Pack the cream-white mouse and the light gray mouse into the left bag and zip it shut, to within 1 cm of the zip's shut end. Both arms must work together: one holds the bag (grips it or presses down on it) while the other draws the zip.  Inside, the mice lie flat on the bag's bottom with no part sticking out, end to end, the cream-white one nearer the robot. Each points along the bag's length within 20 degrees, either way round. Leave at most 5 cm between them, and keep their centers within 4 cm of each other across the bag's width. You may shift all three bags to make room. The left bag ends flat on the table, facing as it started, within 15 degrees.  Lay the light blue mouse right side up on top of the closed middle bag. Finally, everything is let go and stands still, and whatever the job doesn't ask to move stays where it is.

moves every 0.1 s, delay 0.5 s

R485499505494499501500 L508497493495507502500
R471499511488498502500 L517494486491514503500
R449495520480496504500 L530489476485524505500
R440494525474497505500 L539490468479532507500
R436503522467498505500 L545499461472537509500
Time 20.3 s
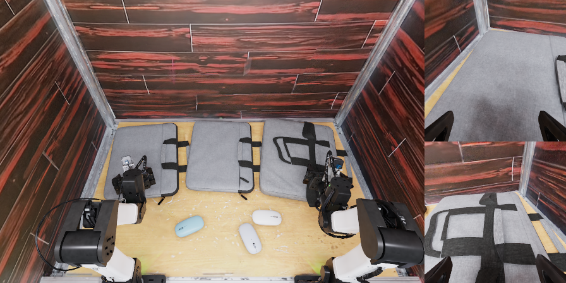C551 R605698377518525595598506479095 L419705377465542584593505537095

R438515516461500505500 L548505458468539510500
R440527511459501503489 L552510456466541511500
R440533507459501502489 L553515451466542511500
R440531505461500501484 L554523445466542510495
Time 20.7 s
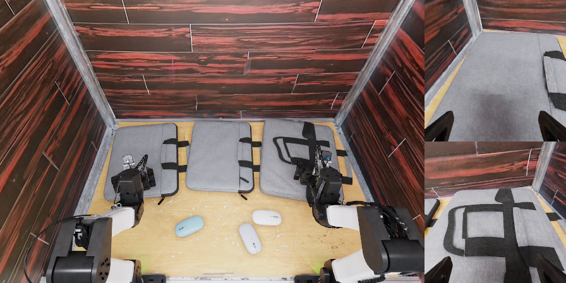C551 R588694385509536593599507488095 L424698372476546586597511521095

R440525506463500501489 L554526441467541510495
R439520507465499502485 L554527440469541510493
R436518506465498502490 L552526442471540509500
R447518498468498502490 L550526444471538509494
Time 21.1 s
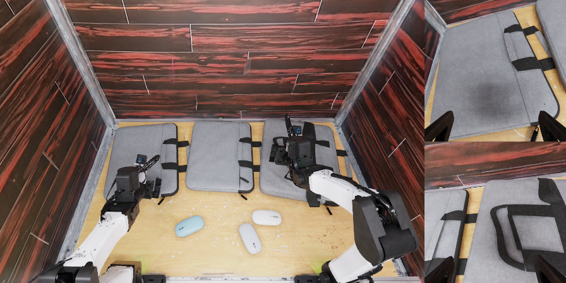C551 R564693397500563578599510493085 L438696363501566575596521480095

R460518491471499501494 L548524445472537509500
R483518480477500499500 L540517454477531507500
R497515479483501498500 L530511462481525505500
R505512479488501497500 L516504476488515503500
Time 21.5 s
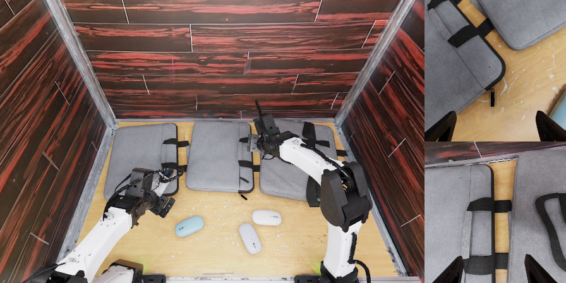C551 R541696407494582557599511494066 L456704347519586547575518437087

R503507486492501498500 L507499486493508501500
R500504493495501499500 L503497492496504500500
R499503495497501500500 L502497495497502499500
R499504497 L503496496498502499500
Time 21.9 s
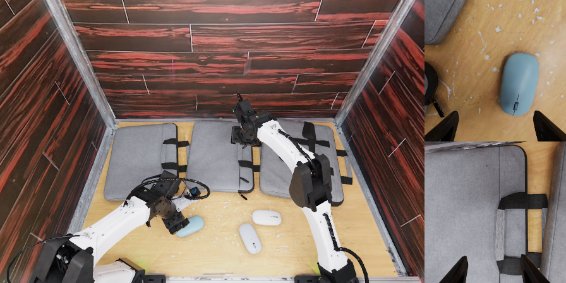C551 R530699408491591541599512493061 L471712333522596517546505412084

R499505497 L503496496
R499505497 L503497497
R499504498 L502498498
R499503499
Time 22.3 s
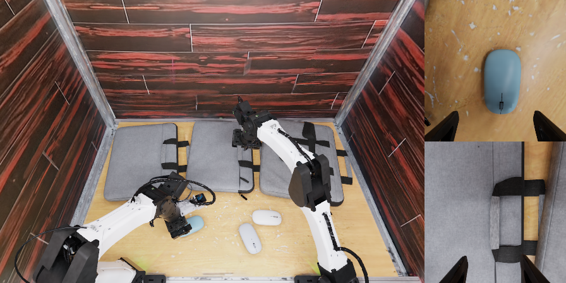C551 R531699406493593536599511492061 L472713331521597512542502409084

R500503500
R501503500
R501502500
hold
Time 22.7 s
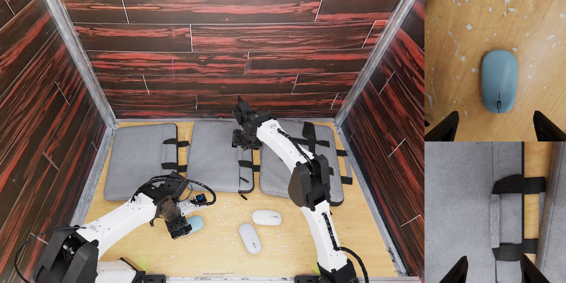C551 R530700405493593535599511491061 L472712330522597510541500409084

hold
hold
R499517506500499499495 L505511501
R497533511500497499495 L510523502
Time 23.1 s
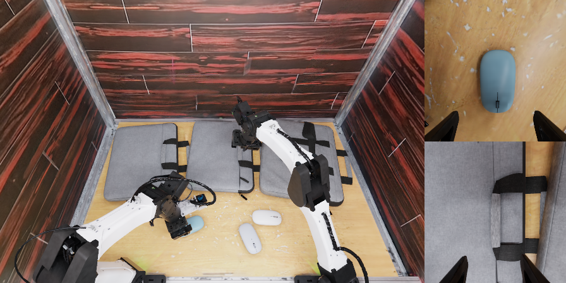C551 R530701405493594535599511491061 L472712330522597509541500409084

R496544514501497498490 L513532503
R497546516501496499490 L511536502
R497533518503497500490 L508531504
R496521521505498501492 L506525507502497499500
R496511518505498502495 L503519506502497499500
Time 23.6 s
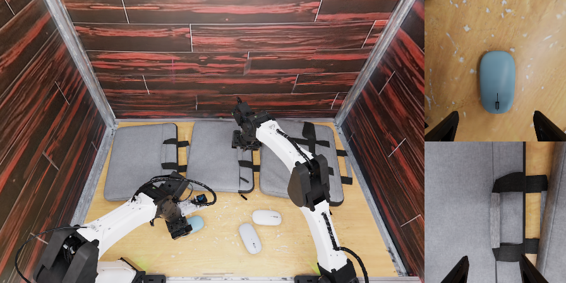C551 R530704405493594534599510492057 L474713330522597509539500408083

R497507516505499501500 L501515504502497500500
R499507512503499501500 L499511502502497500500
R500507509 L497509500
R502507507 L496508498
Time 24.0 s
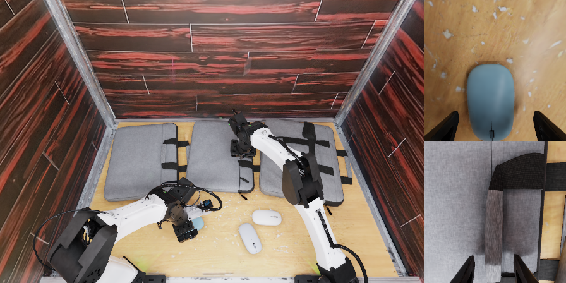C551 R529719407495595531600507494043 L478723330522597507538498408083

R502507506 L495507497
R502507506500499499495 L494507497499498502495
R502507506500499499495 L494507497499498502495
R503507504500499499490 L495506498499498502490
